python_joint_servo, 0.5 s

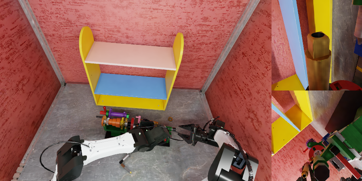R joints -28 93 53 -48 -68 38, 307 -289 146, 44 82 -38, -67 2 -74, 44. L joints -66 117 97 -35 -52 45, 324 -88 194, 86 1 -50, -50 6 -86, 18. Camera -60 -33 882, 66 0 -75, 4 -100 3
right.servo_j([-0.483, 1.631, 0.927, -0.844, -1.191, 0.671])
right.gripper.move(0.044)
left.servo_j([-1.145, 2.040, 1.692, -0.614, -0.916, 0.783])
left.gripper.move(0.018)

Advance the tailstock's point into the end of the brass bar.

right.servo_j([-0.486, 1.641, 0.933, -0.917, -1.215, 0.659])
left.servo_j([-1.137, 2.074, 1.678, -0.595, -0.921, 0.750])
left.gripper.move(0.000)
